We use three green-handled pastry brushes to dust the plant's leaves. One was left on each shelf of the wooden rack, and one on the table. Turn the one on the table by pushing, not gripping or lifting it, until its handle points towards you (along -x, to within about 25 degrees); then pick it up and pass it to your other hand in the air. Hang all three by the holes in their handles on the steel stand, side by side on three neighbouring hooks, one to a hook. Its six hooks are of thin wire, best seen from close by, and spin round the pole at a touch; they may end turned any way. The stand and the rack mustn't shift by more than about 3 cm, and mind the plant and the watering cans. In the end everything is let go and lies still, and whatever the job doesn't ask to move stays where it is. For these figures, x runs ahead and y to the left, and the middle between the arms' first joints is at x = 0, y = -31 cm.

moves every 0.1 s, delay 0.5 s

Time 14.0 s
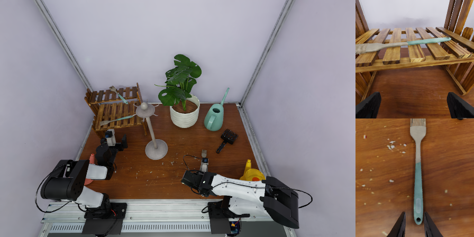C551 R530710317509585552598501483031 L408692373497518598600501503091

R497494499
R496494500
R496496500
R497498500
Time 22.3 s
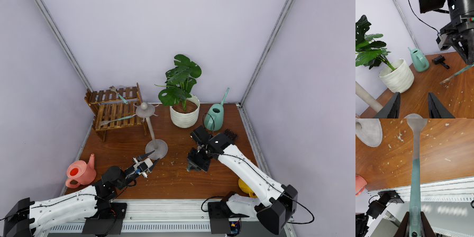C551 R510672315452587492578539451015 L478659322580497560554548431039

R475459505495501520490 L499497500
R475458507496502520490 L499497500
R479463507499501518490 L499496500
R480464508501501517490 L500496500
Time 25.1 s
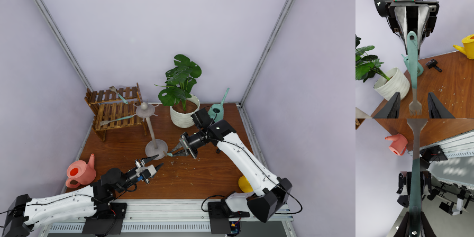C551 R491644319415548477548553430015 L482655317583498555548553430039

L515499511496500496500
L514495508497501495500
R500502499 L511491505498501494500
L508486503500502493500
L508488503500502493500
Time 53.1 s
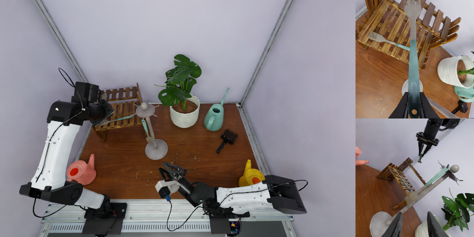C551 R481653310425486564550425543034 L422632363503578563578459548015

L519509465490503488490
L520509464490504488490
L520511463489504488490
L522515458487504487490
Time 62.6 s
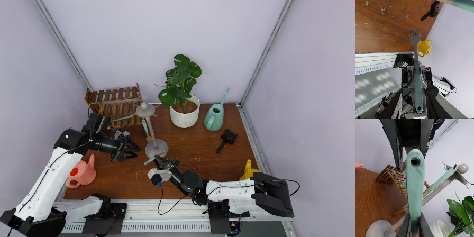C551 R473651320425486565554429546012 L457645321579561504555426539034

R507500520474496498490 L472519524516516514500
R512497522471496498490 L471521527516517516500
R512501517469495497490 L472520527517518516500
R512507514467495495490 L472520527517519516500
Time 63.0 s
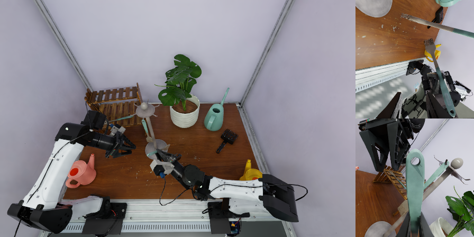C551 R475647326426491566556437554012 L450650327573568506566428521034

R512510509465495494490 L472519528517520516500
R514511507465495494490 L473519532517520516500
R514511505465495494490 L474518533517520515500
R514512504464495493490 L474518534517520515500
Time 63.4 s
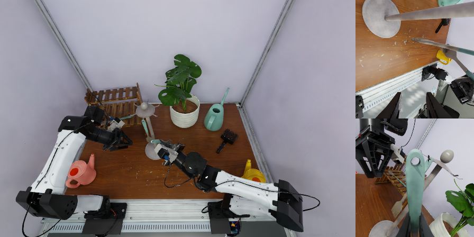C551 R480638334426499568559451564012 L443654337565575509576435501034

R510516503463495493490 L475517535516520515500
R508520502463495492490 L475516535516520515500
R498531503468495493490 L476516536516521516500
R489538504473496494490 L477516535515521516500
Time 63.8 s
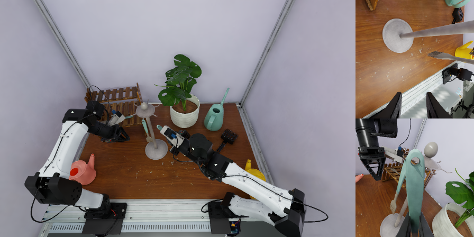C551 R486631340425516565559469575012 L436660347556582511582448477034

R488537500480496495490 L478515535515521516500
R491528497486497496490 L478515535515520516500
R497514496492498498490 L478514535514520516500
R498507496494499499490 L479513535514520516500
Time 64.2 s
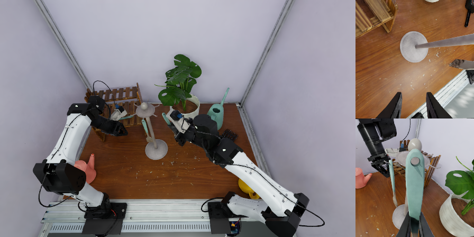C551 R490627345425533558557488581012 L430664359547587516581465453034

R498507497495499499490 L480512536514521516500
R498507498495499499490 L481513534513520515500
R499508499496500498490 L484510523509515512500
R499507499497500498490 L485509521508513511500
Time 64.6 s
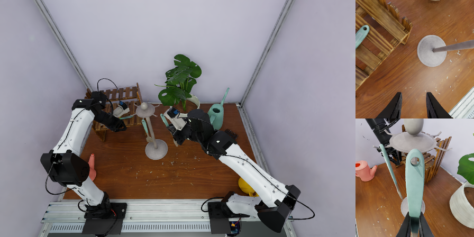C551 R487635346425543551555497583012 L425668370537590522573486433034

R500505500 L487507519507512510500
L488506520507512510500
L489508514504509508500
L490508511503508507500
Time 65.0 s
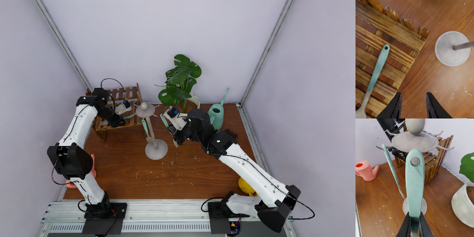C551 R487635345425545549554499584012 L421671382529591529558507419034

L492508509502507506500
L492507510502506505500
L493507509502506505500
L493507509501505505500
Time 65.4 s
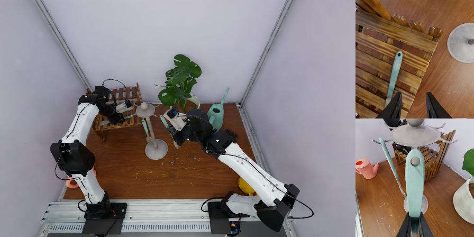C551 R487636345426546548555500584012 L420671387526591534549518415034

L493507508501505505500
L494507507501505504500
L494508503500503503500
L495508501
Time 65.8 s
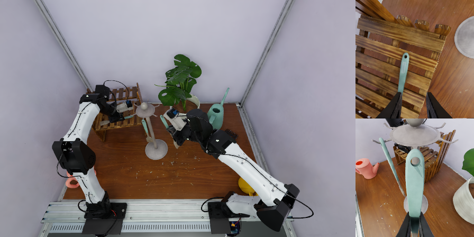C551 R487636345426546548555500584012 L418672390523590536542524412034

L496508500
L496508499497500501500
L496509498497500501500
L496508498497500500500
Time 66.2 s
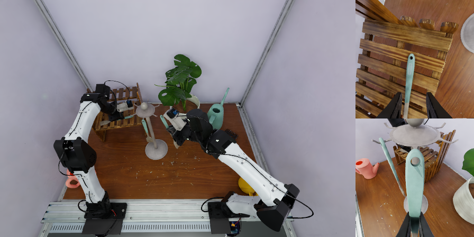C551 R487636345426546548555500584012 L418672393522590538536529411034

L497506497
L497504497
L499503497
L500503497
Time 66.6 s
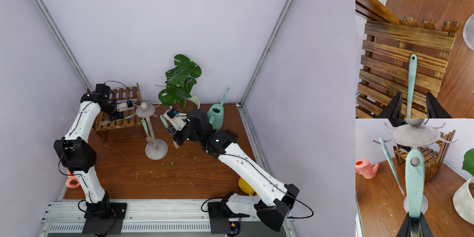C551 R487636345426546548555500584012 L417672393521590538535529411034

L501503497
L501502497
L501501498
L501501499
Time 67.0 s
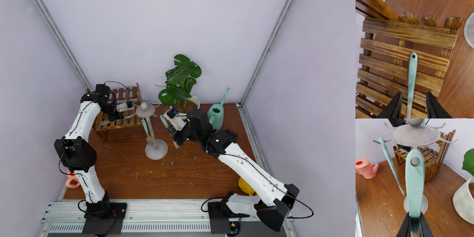C551 R487636345426546548555500584012 L416673393521590538536529411034

hold
hold
hold
R497498503 L499504502497499499500
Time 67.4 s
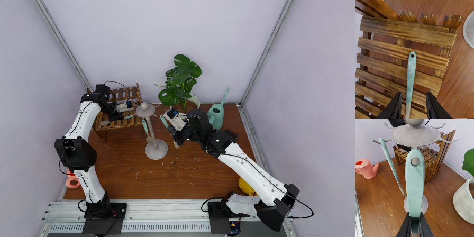C551 R487636345426546548555500584012 L416673393521591537536528411034

R495498505 L497508505495499498500
R494500506 L494511509493498497500
R494504505 L492510511492498496500
R496505503 L494507510493498495500
R496504503 L496506507493498495500
R498504502 L499502501495499496500
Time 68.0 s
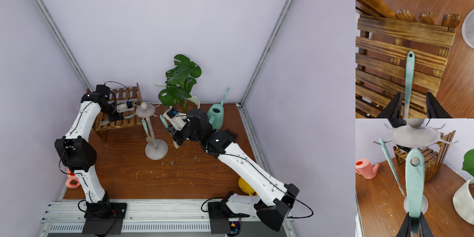C551 R486636346426546548554500584012 L416676393521592533536524410034

R499505502 L501502499497500498500
R500505501 L502501499498500498500
R500505501 L501502501
R500505500 L501502502
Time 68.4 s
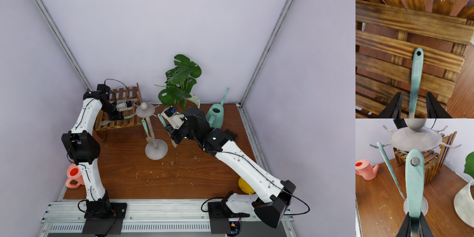C551 R485636347425546548554500584012 L413681397523593527539516409034

R500505500 L501503502
R501505500 L501505502
R501505500 L501507503
R501505500 L500503504
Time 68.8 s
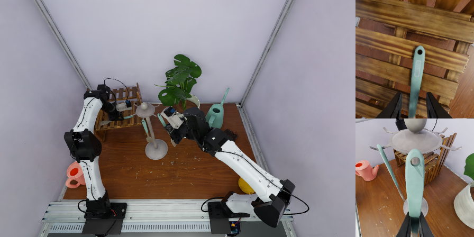C551 R484636347425545548554500584012 L413682397525594524540512409034

R501505500 L500503504
R501505500 L501502504
R500504500 L501502504
R500502500 L500502504
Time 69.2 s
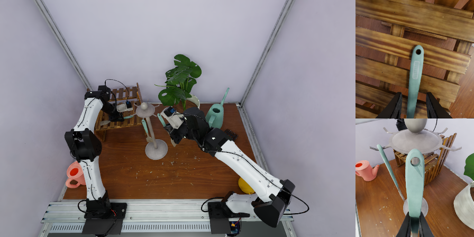C551 R484636347425545548554500584012 L413684397526594522540511409034

L500503504
L501503504
L501502504
R500501501 L501504504501500501466
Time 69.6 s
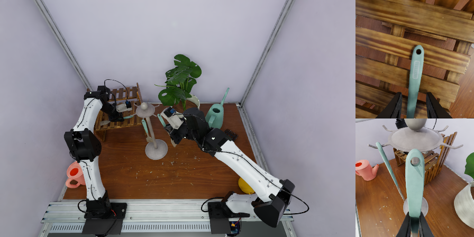C551 R484637347425546548554500584012 L413684397527594523540510409034

R500502501 L501505504501500501466
R499502502 L500503504501500501486
R498503502 L500503503501500501489
R497502503 L501503503501500501489
R497502503 L501503503501500501489
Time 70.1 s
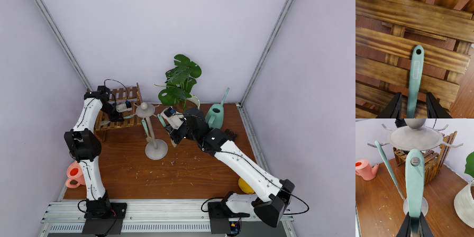C551 R484637348425546548554500584012 L413684397527594523540510409014

R498500502 L500503503
R499498501 L500503503
R499498501 L501503503
R499498500 L501503503
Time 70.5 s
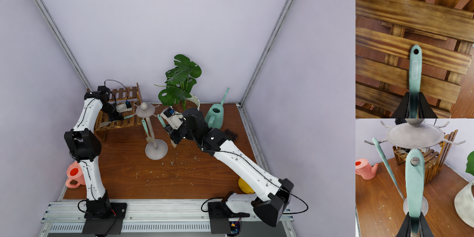C551 R484639348426547548554500584012 L413684397527594523540511409013

R499498500 L500503503
L501503502
L500503502
L501503502
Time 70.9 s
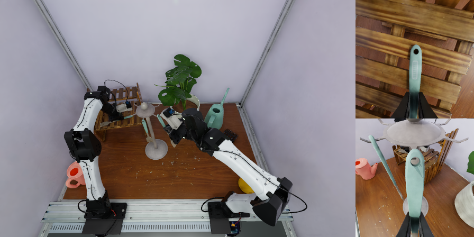C551 R483639348426547548554500584012 L413684397527594523540511409013

R499500500 L500503502
L500503502
R498501501 L501503502
R498502501 L501503502
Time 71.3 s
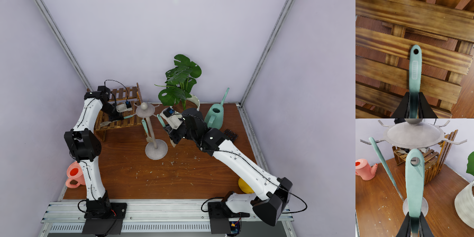C551 R483639349425546548554500584012 L413684397527593523540511409013

R497503502 L500503502
R498503502 L501503502
R497503502 L500503502
R496504503 L500503502
R495504503 L500503502
R495505504 L500503502
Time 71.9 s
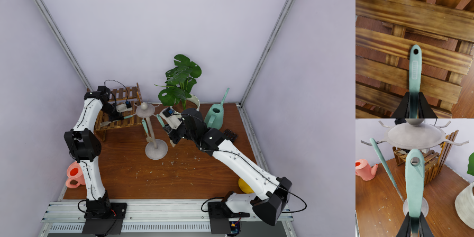C551 R483639349425546548554500584012 L413684397527593523540511409012

R497503503 L500503501
R498501502 L501503501
L500503501
L500503501
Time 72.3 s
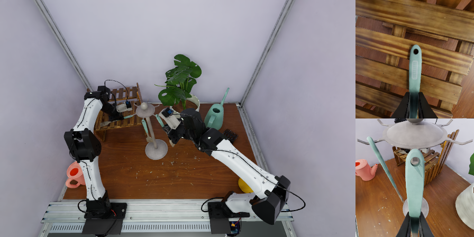C551 R481640349425546548554500584012 L413684397527593524540511409012

L500503501
L500503501
L500503501
L500503501
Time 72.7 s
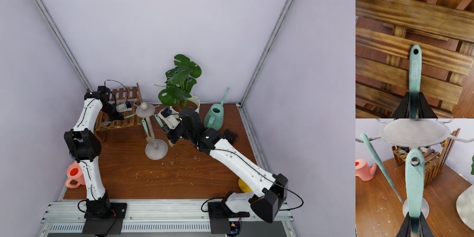C551 R481641350425546548554500584012 L413684398527593524540512409012

L500503500
L499503500
R499500501501500503490 L503494499502499502490
R497500502503500505490 L507486499505499504490
R495501503505500508490 L511473493509499505490
R495500503506500509490 L515461487512500505490
R496500501505500509490 L516455485513500504490
R496499501505500509490 L515445482514500497490
R495499501505500509490 L510439483515499491490
R495499501505499509490 L509439480513499487490
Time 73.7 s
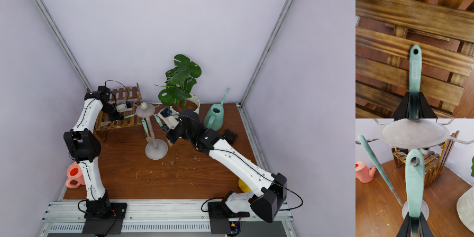C551 R479641352424542550555500584012 L413684398524593526540515410012

R495498501506499510490 L509439476512500483490
R495498501507499511490 L509441471511500480490
R495498500506499510490 L509447471509501480490
R495497500506499510490 L510447468509502478490
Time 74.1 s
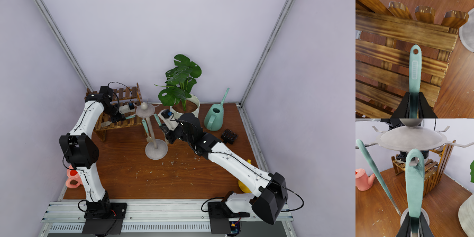C551 R477642353421531553555499583012 L418677391524592532539521410012

R495497501505499509490 L511447466509502476490
R495497501505499508490 L510453467508502479490
R496497501503499505490 L510450465509502478490
R498497499502499503490 L512448463509503476490
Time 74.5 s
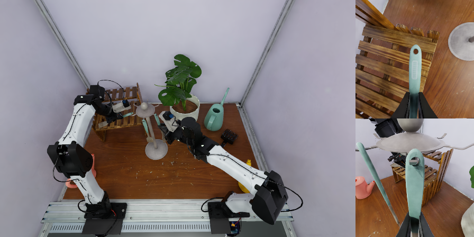C551 R476642354419519555556499583012 L419665385536585539543522412012

R499497499 L511454466508503479490
R499498498501499501519 L512452464509503477490
R499499498500499501519 L513451461509503476490
R499500498500499501516 L512457466508502479490
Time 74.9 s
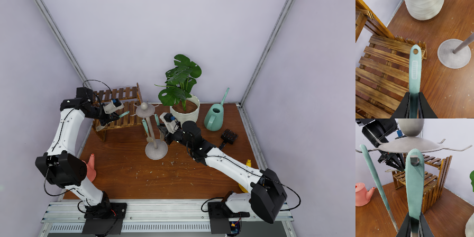C551 R475642355417511555556500583012 L419655376552574544548517414012

L514453464510503478490
R500502499 L516453461510504476490
L513459467509503479490
R505501496 L517457465510504479490
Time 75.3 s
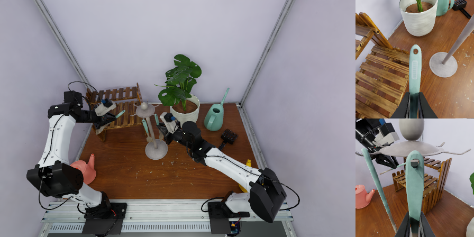C551 R474641355417509555555500583029 L420648368563563547551512415012

R511501493 L523456462510506478490
R512500493 L521460465510506480490
R522494487 L525464469510506483490
R529493483 L528471474509507485490
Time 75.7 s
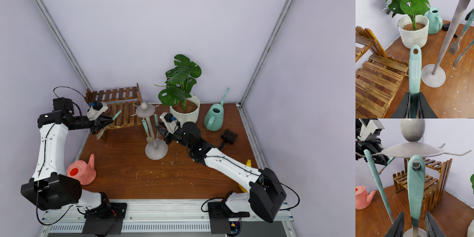C551 R474641355417509555555500584029 L421640360572548550554507416012

R536496481 L526478482507506489490
R535496484 L521479490508505493490
R529500487 L514480496508503496490
R523504490498500498500 L510483497507502497490
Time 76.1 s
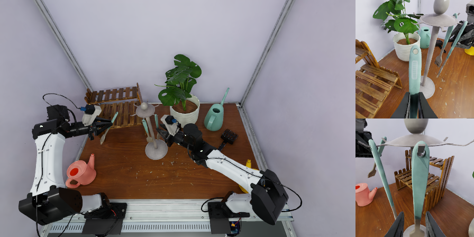C551 R476643352416509554554500584029 L426634352580533550553501415012

R515507493498500497500 L508482495507502498490
R513507495498500497500 L506482494507502499490
R512506496498500497500 L505481492507502499490
R513505496 L505483491507502500490
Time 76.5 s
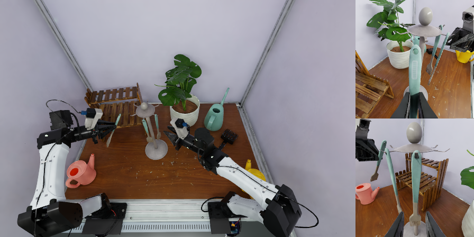C551 R488640346416506555555500584029 L432634349584526548550497414012

R513503496 L506483491507502500490
R512503496 L506483491506502500490
R512503496 L505485492506502500490
R511504496 L503490495504502499490
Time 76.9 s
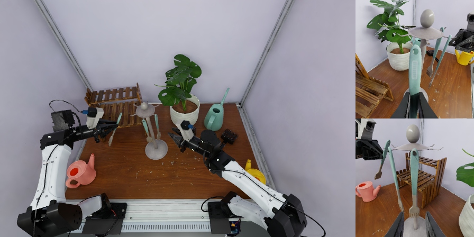C551 R491641344416507554555500584029 L432634350584524548551497414012

R508504497 L502493498
R506504498 L501495499
R504504499 L500497500
R504503500 L500497500
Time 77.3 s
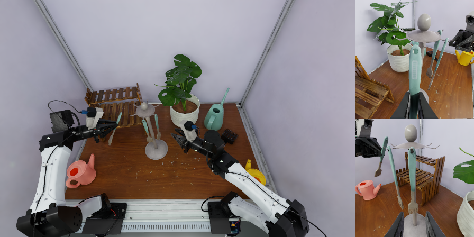C551 R494640343416507554555501584029 L433631348584523549550501413012

R504503500
R504502500
R503502500
R502501500
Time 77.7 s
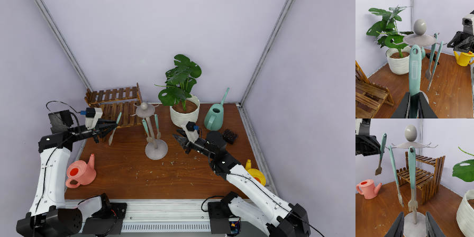C551 R495641343416508554554501584029 L434630348585521548549501413012

hold
hold
hold
hold
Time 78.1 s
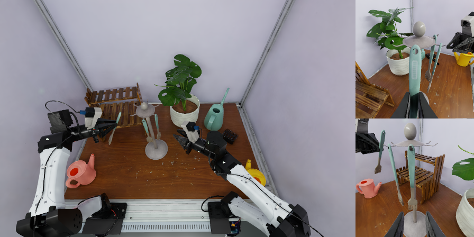C551 R496641343416509554554501584029 L434629348585521548549502413012

hold
L503504500
L507506500
L510509500
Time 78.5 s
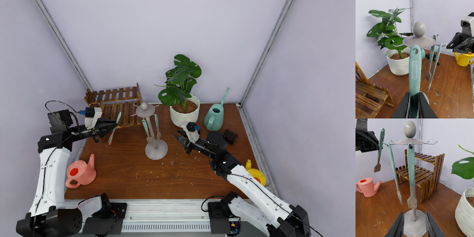C551 R496641343417510554555500584029 L434629348585521548549502413012

L510511501
L507510503
L504509505499497502490
L503510506499497502490
L504510506499496502490
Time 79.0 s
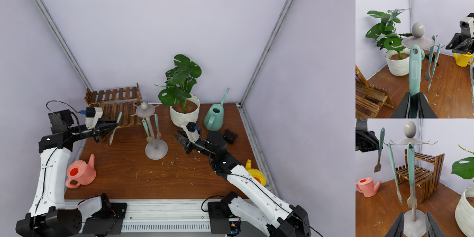C551 R496641343417510554555500584029 L436630347586520546547502412012

L504511506499497501490
L503510506500496501490
L500507506500496501490
L499506505500497502490
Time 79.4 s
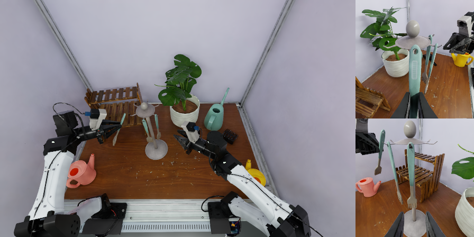C551 R496641343417510554555500584029 L439631347587520546546502411012

L498505504500497502490
L499505503500497502490
L499505503500497501490
L499505503
